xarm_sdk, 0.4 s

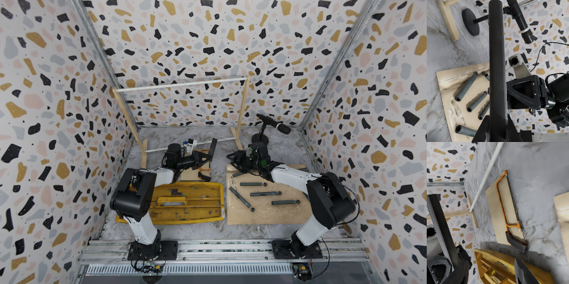R 378 -39 145, 49 71 -51, -23 -45 -86, 46. L 375 70 169, 35 -92 -18, -19 -26 95, 14. Camera -125 66 894, 64 -2 -77, -1 -100 1
right.set_servo_cartesian([378.0, -39.4, 144.7, -120.5, -3.3, -32.8])
right.set_gripper_position(411)
left.set_servo_cartesian([375.1, 70.0, 169.0, 100.7, -15.2, 17.9])
left.set_gripper_position(131)

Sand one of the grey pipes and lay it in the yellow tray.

right.set_servo_cartesian([374.2, -63.6, 121.5, -140.3, -9.8, -44.7])
right.set_gripper_position(417)
left.set_servo_cartesian([416.9, 78.1, 139.8, 115.2, -31.9, 8.6])
left.set_gripper_position(0)
